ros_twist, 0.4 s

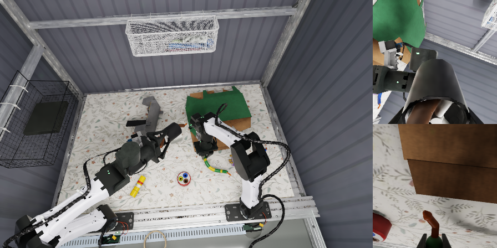R 253 -136 53, -28 5 -96, 16 -98 -10, 14. L 260 28 278, 69 -68 -26, 38 3 93, 57. Camera -87 -37 962, 51 -2 -86, -7 -100 -1

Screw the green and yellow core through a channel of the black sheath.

right_twist: {linear: {x: -0.009, y: 0.002, z: 0.021}, angular: {x: 0.32, y: 0.03, z: -0.52}}
right_gripper: {position: 0.000}
left_twist: {linear: {x: 0.072, y: -0.068, z: -0.032}, angular: {x: 0.01, y: 0.00, z: -0.01}}
left_gripper: {position: 0.017}
